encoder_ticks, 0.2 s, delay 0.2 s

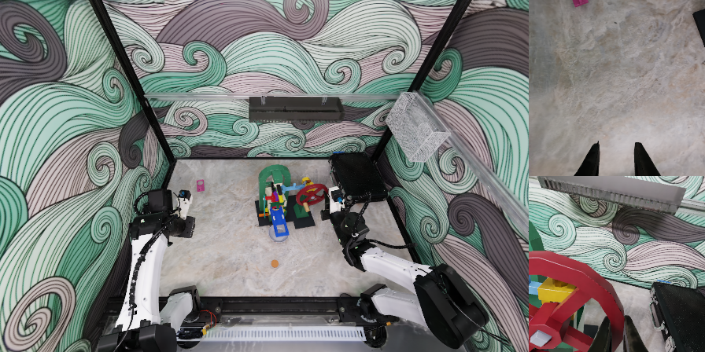R joints 26 70 20 50 16 -10, 351 -183 219, 98 17 1, 17 -97 18, 11. L joints 11 58 59 -64 9 17, 233 324 190, 46 -7 -88, -14 -99 0, 30. Camera -126 57 887, 64 0 -76, 0 -100 0
2344,2847,2277,2614,2228,1935,11,2170,2713,2715,1321,2150,2243,30

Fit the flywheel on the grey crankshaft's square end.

2342,2851,2273,2624,2228,1935,31,2170,2713,2715,1321,2150,2243,31
